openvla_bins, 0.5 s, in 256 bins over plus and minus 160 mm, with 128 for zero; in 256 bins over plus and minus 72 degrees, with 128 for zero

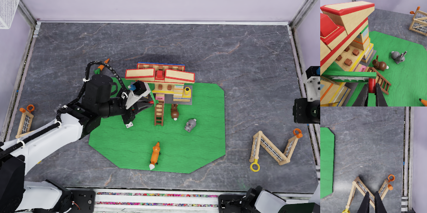R 402 9 707, 3 -3 100, 100 1 -3, 9. L -41 -10 798, 83 -9 55, 35 86 -38, 11. Camera 863, -2 -38 -93

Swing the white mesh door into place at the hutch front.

128 128 128 128 128 128 24 118 125 130 128 132 139 26
